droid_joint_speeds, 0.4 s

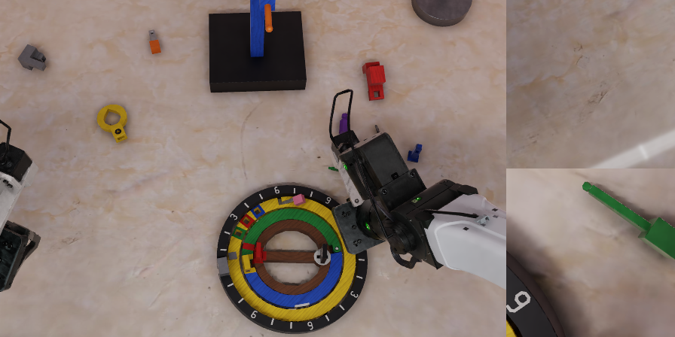R joints 33 91 40 -19 4 8, 265 -151 21, 33 13 -94, 40 -92 1, 0. L joints 3 52 41 -57 12 26, 200 283 131, 38 -18 -91, -41 -91 1, 31. Camera -6 -1 845, 39 0 -92, 0 -100 0

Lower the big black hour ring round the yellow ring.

[-0.01, 0.01, 0.01, -0.01, 0.00, -0.01, 1.00, 0.00, 0.00, 0.00, 0.00, 0.00, 0.00, 0.68]
